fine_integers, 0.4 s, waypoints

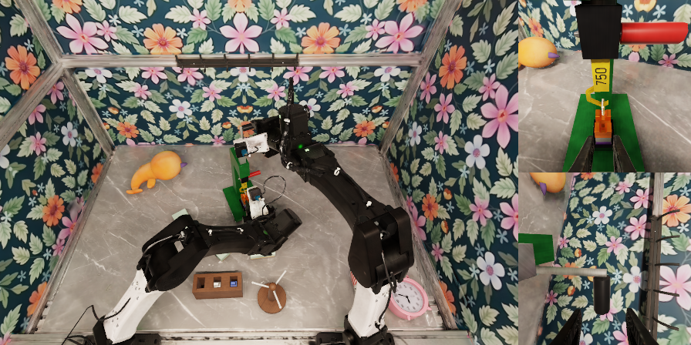R 501 -50 323, 75 57 -33, 31 13 94, 40. L 400 -30 95, 90 35 -25, 36 -93 -1, 19. Camera -125 -60 885, 64 0 -77, -1 -100 -1
50129,-4995,32323,10790,19598,14474,3975,39957,-2953,9536,-22752,-4172,-17668,1855

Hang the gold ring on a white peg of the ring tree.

50125,-4995,32326,10771,19577,14492,4002,42680,-1971,9584,-22819,-4136,-17639,1818
